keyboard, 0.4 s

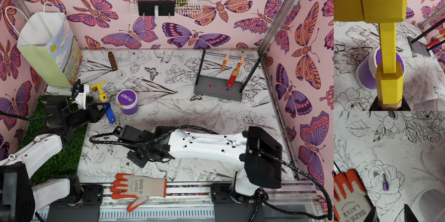R -97 734 224, -37 91 19, 52 3 86, 32. L -230 708 404, 64 38 67, 71 -63 -32, 20. Camera 849, 1 88 48, 100 -2 0

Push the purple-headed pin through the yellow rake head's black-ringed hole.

R> a3 f22 s23 k3 q5 l8 z6 L> a32 f12 w19 i2 q8 j3 x12
